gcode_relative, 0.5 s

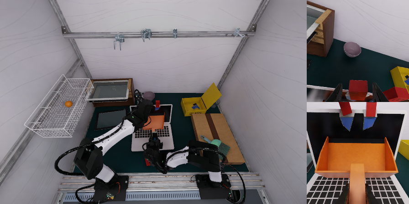R 255 49 123, 99 2 -10, 2 -100 0, 21. L 417 97 262, 93 -5 -37, 7 -95 31, 44. Camera -134 52 890, 66 0 -75, -1 -100 0

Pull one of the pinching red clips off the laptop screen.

T1 G91 G1 X0.1 Y0.1 Z0.0 A0.0 B0.0 C0.1 S0.0
T2 G91 G1 X-0.2 Y-0.7 Z-0.7 A0.0 B0.0 C0.0 S45.4
